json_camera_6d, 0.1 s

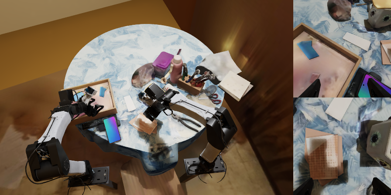R 32 75 928, -25 30 92, 60 -70 39, 93. L -281 36 929, 53 -16 84, 77 50 -39, 74. Camera 942, -2 -54 -84
{"right": {"position": [0.032, 0.075, 0.928], "rotation": [-0.758, -0.652, 0.001, 0.600, -0.697, 0.392], "gripper": 0.093}, "left": {"position": [-0.281, 0.036, 0.929], "rotation": [0.355, -0.852, -0.384, 0.772, 0.499, -0.393], "gripper": 0.074}}

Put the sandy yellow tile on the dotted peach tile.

{"right": {"position": [0.048, 0.048, 0.922], "rotation": [-0.780, -0.620, 0.084, 0.592, -0.689, 0.417], "gripper": 0.095}, "left": {"position": [-0.280, 0.036, 0.929], "rotation": [0.355, -0.852, -0.384, 0.773, 0.499, -0.393], "gripper": 0.073}}
